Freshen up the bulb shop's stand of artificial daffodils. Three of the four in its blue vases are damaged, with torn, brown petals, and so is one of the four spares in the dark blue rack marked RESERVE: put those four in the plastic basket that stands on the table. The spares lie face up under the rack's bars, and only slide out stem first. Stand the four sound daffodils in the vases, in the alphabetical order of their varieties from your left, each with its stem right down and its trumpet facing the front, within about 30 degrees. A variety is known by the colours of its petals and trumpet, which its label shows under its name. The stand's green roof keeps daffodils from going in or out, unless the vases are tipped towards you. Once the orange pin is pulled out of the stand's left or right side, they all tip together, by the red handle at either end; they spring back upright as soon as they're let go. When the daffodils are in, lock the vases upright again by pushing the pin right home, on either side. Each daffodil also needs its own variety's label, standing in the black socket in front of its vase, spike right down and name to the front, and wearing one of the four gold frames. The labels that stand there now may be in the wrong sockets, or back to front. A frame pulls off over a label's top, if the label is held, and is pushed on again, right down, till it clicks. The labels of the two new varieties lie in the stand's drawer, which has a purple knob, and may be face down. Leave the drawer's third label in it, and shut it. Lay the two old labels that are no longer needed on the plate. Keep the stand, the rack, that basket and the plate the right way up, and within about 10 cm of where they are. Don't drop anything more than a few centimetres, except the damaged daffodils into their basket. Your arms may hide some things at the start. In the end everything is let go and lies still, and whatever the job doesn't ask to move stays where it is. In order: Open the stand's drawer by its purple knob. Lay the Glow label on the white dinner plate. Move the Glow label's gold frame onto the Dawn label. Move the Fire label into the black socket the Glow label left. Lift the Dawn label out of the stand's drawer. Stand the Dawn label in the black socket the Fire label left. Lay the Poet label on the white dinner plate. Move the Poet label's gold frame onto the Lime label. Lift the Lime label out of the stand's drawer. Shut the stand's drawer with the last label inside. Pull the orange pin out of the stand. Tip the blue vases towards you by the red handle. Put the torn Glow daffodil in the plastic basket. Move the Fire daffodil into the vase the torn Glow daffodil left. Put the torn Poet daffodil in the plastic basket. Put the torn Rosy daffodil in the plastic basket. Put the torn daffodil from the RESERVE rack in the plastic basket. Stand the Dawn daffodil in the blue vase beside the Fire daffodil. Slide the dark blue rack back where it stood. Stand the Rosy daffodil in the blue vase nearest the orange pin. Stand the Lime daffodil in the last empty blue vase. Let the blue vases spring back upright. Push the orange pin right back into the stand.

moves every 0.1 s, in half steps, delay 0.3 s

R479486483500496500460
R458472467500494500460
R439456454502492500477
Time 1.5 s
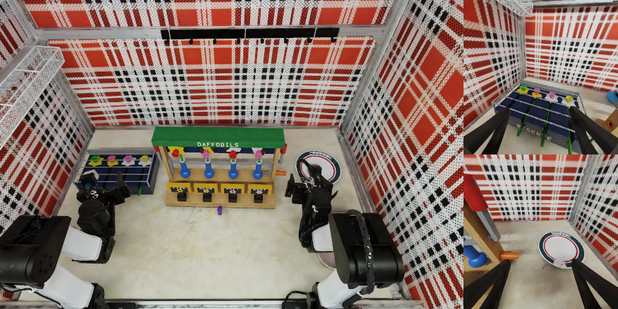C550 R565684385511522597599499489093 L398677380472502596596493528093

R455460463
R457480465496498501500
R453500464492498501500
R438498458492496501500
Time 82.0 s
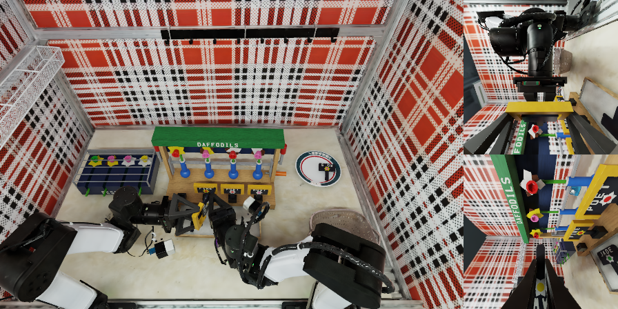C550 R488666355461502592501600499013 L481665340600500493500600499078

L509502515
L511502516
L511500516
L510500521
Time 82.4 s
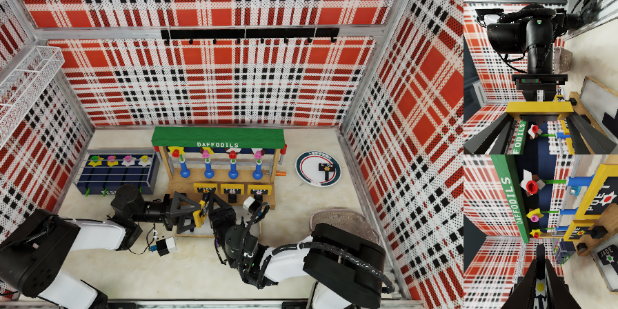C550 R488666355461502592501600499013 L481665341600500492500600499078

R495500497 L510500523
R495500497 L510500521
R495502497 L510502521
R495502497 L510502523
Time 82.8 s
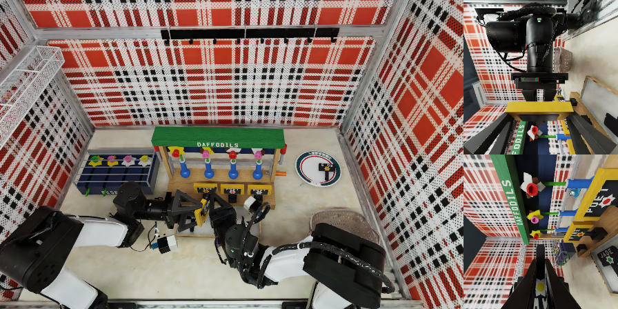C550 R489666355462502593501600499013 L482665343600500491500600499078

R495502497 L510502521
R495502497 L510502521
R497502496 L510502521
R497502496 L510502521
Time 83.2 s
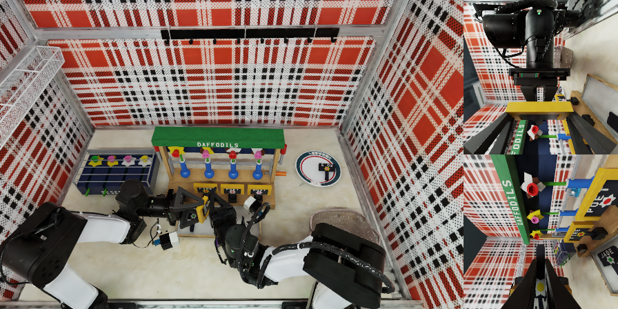C550 R489666355462502593501600499013 L483665345600499491500600499078

R497502496 L507502517
L506504511
L506504511
L506504511
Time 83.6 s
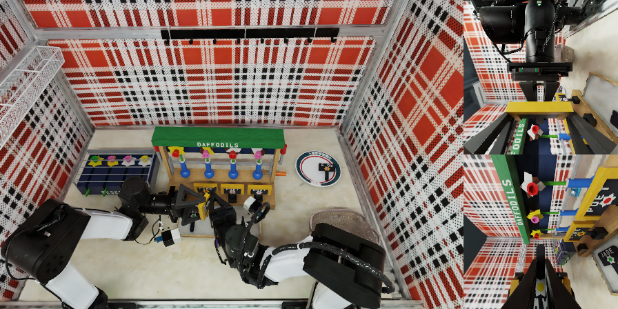C550 R489666355462502593501600499013 L484665347600499491501600499078

L506504511
L504504511
R496502499 L504502511
R496500499 L502502512
R496500499 L502502510
R496500499 L502502510
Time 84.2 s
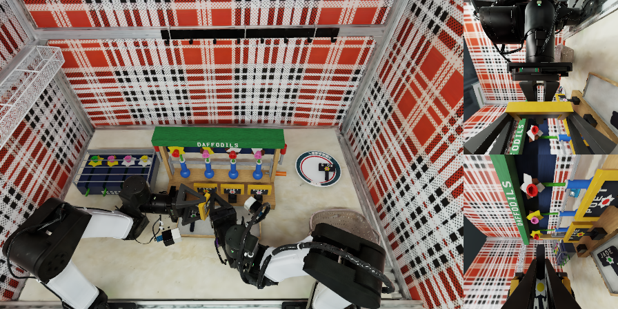C550 R489666355463502593501600498013 L484665347600499490500600499078

R496500499 L500502502
R496500499 L497502494
R496500499500496500518 L495502497
R496500499500496500518 L495502497
R496498499500498500515 L495502497
R498490502 L494502489
R498490502 L495502485
R498490502 L495502483
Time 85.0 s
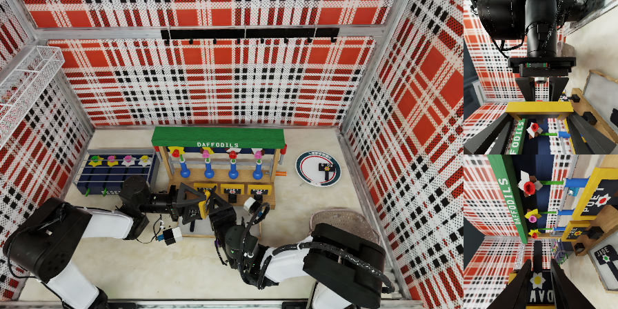C550 R489667355461503592503600498029 L484665349600499494501600499078

R498488502 L495500485
R500488502 L497500484
R512488478 L498500488500506500490
R524488453 L500500490500506500490
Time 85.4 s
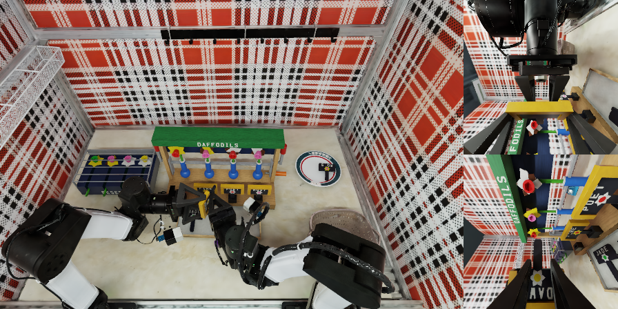C550 R488668355460504592503600497029 L484666348600500496500600499078

R534490439506500499500 L501498494476502504490
R543500442509498492500 L502496500455494510490
R551508481521498478500 L505492503437490513490
R547508504533490468500 L507492507425486515490
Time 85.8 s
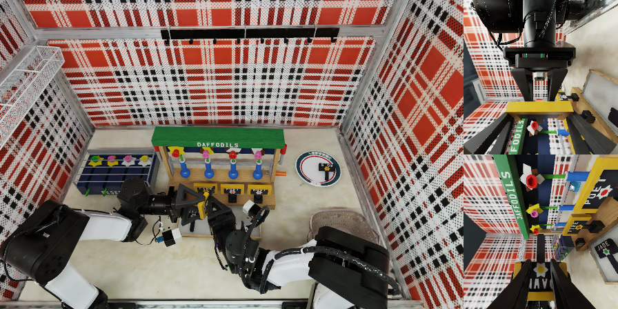C550 R487665346453501589501600500029 L483665347600500495499600495077

R537500516542480462500 L508498513418484516490
R529494517548470461500 L509498519416482519490
R518490509552462459500 L508494521416482519490
R511490502554456458500 L507494519416482519490
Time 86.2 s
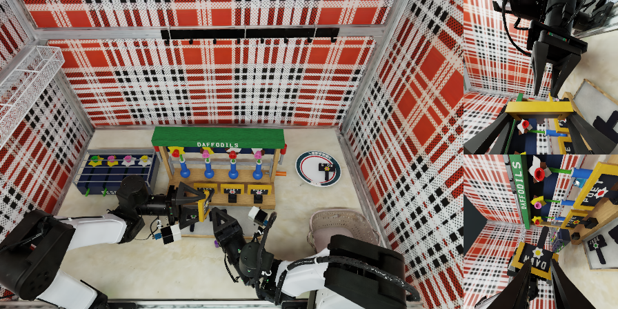C550 R492667344447498585514598511029 L484664346600505498495595468077

R506492497553454456500 L507496517416482517490
R503494491555452454500 L508498513414482519490
R502500489553450454500 L508496511416482519490
R502500487553450454500 L506492511418482516490
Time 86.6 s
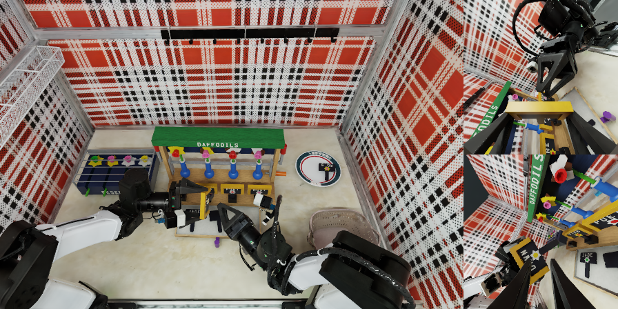C550 R495666348431492572528589537029 L484663349599514503492575434077

R500502490553450452500 L506492509418482516490
R501502492553450452500 L506492509418482516490
R503508493551450453500 L505488507418482516490
R505518495548452451500 L507490507418482518490
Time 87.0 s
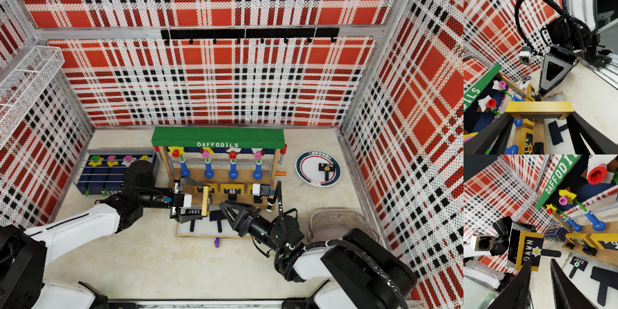C550 R496665349414493551533569565029 L485663350597524504493543410077

R507524495546452449500 L505498505439488513490
R511528496544454450500 L505506503459492509490
R516530497542456450500 L502514502477496506490
R518538497540458448500 L505508505487498504490
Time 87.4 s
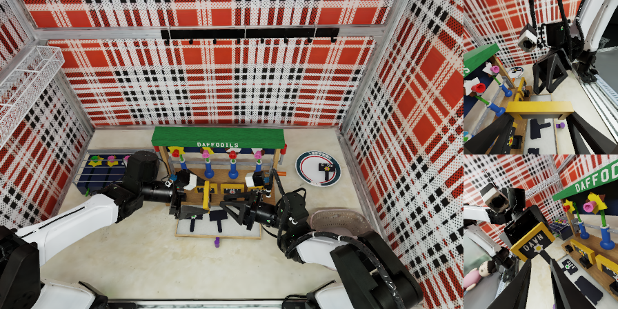C550 R496662350404502527525540588029 L486659351595531502499509400077

R511548494532464452500 L507502507
R506558489525468457500 L508498509
R492574487508480466500 L507496507
R480574487498490474500 L505494505
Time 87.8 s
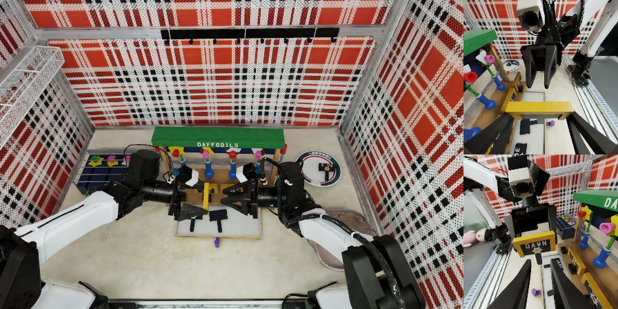C550 R495658352402518507508507599029 L485662350594534500501498400078

R482558491495498483500 L503494504
R495538505496506487500 L502496502
R507530515496510490500
R509526517494512491500
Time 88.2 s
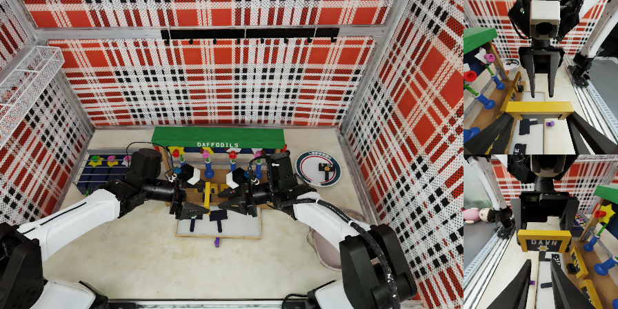C550 R492664348404528496496501600029 L486661351594534500501498400078

R509526515494510491500
R509526515494510491500
R508524513495510493500
R508520509495508495500
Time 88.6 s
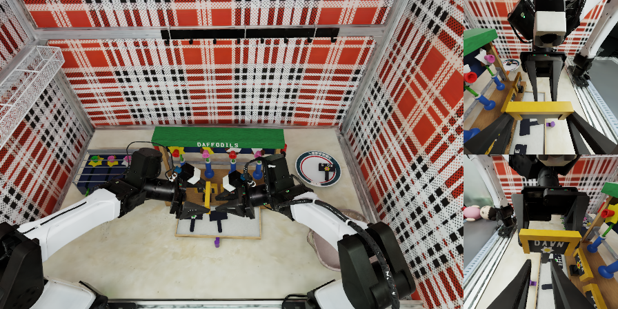C550 R491665349404529497497500600029 L486661351594534500501498400078

R505514503495504497500
R504508501
R502504502
hold
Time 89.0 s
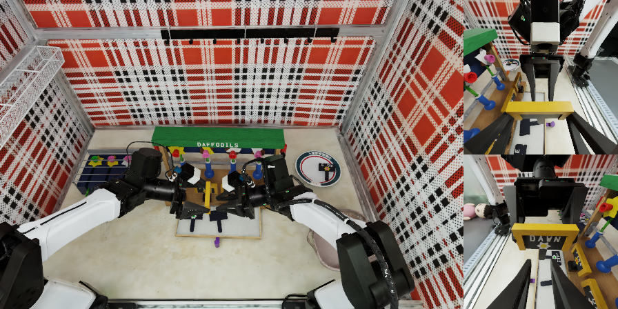C550 R492667350405532499500501600029 L486661351594534500501498400078

hold
hold
hold
hold
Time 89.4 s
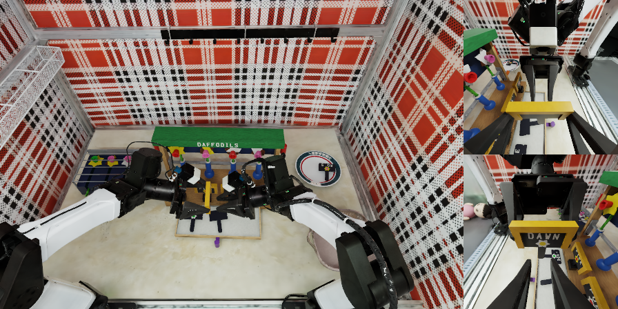C550 R492668350405532500500502600029 L486661351594534500501498400078

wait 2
R490504502
R482508503498500498500
R482506503
R478502504
R476498504
R478498504506500501500
R479498506506502501500
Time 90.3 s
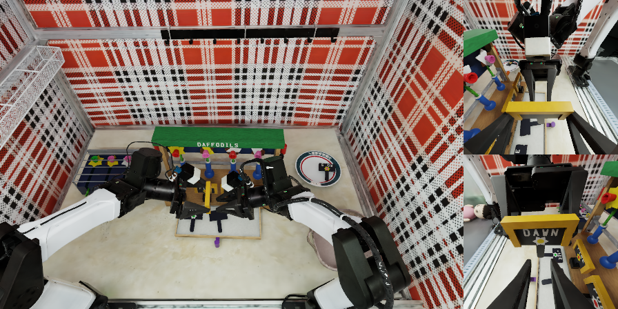C550 R491670350406533499501506600029 L486661351594534500501498400078

R478498504506502501500
R480498503506500501500
R480498501506500499500
R478498504506500499500
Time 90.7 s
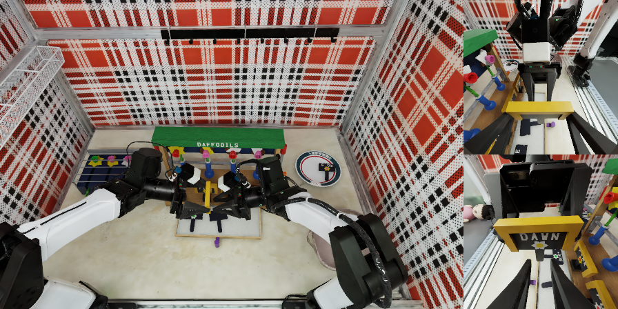C550 R489671351406533499501506600029 L486661351594534500501498400078

R480496501506500501500
R485494505506500501500
R489492506506500501500
R490492504506500501500
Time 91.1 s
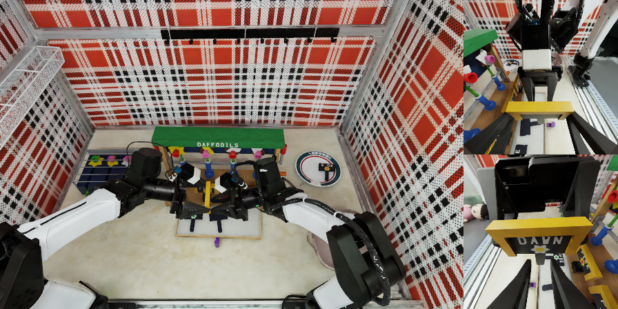C550 R487672350406534499501506600029 L486661351594534500501498400078

R490492504506500501500
R490490502509500503500
R492490501506500501500
R494492503
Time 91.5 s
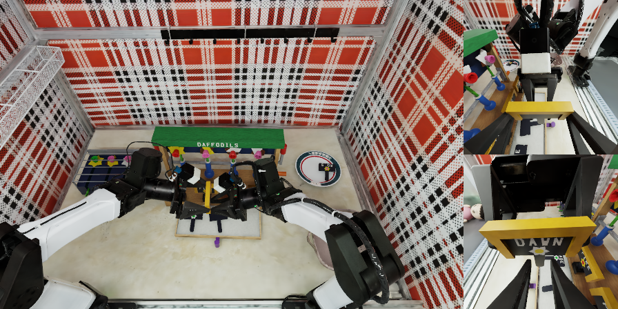C550 R487672351406534499502506600029 L486661351594534500501498400078

R498494502
R498494502
R498494502
R498494500
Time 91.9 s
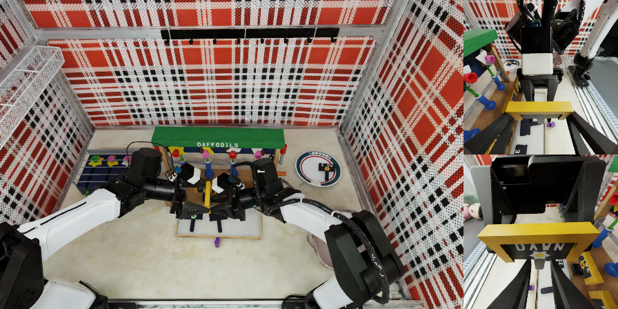C550 R486672351406534500502504600029 L486661351594534500501498400078

R498494500
R498492500
R500492502
R500494502
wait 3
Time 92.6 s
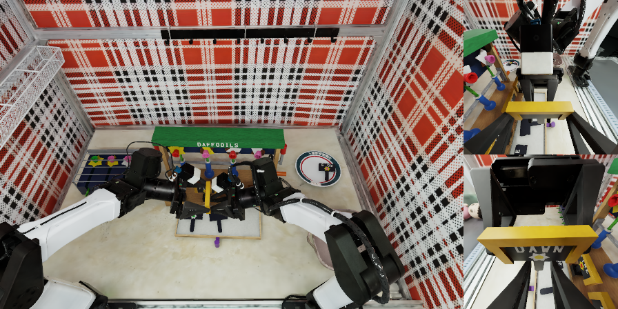C550 R485671351406534500502503600029 L486661351594534500501498400078

R502500500500500502470
R502500500500500502470
R502500500500500502488
R502500500500500500488
R502500500500500500488
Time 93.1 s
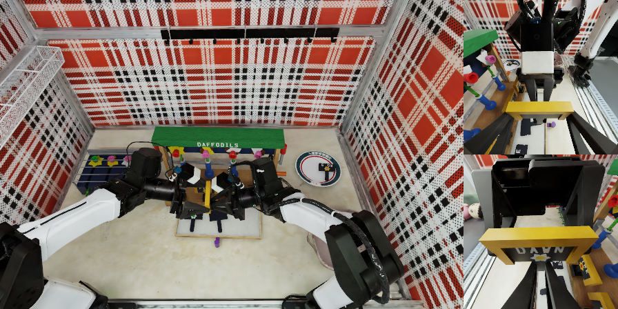C550 R485671351406534500501503600013 L486661351594534500501499400078

L500500500500500500516
L500502500500500500516
L500502500500500500514
L500502498
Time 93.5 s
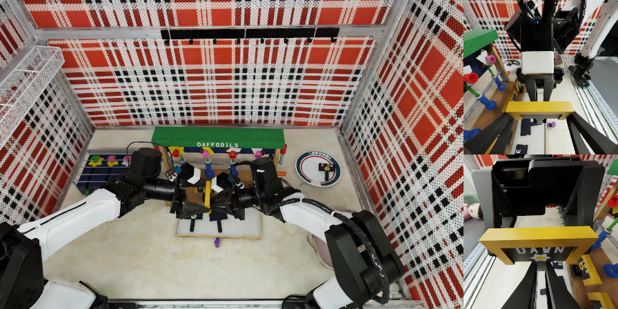C550 R485671351406534500501503600013 L486661351594534500501499400078

hold
hold
L474492501
L448482503
R492518510494522489490 L422478507500494500500
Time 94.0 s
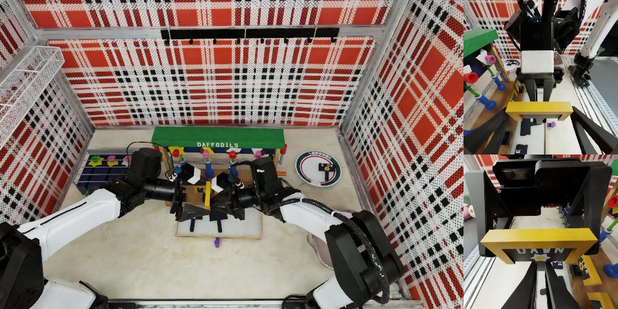C550 R485671351406534500501503600013 L486661351594534500501498400092

R484538523488544476490 L406472510502490500500
R480550534484562466490 L392482521502472500500
R481556544481574463490 L380498531500458500500
R493554556484586464490 L366516535498444502500
